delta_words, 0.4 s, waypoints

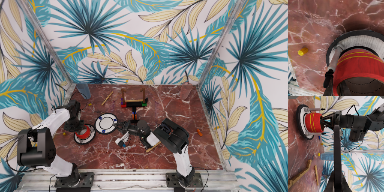R -160 766 381, -97 0 26, 0 -100 -1, 9. L -422 833 375, -20 98 0, 98 20 7, 11. Camera 911, 2 78 63, 100 -2 0

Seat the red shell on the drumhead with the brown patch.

R close 9 L right 2 down 6 tipaway 0 close 11
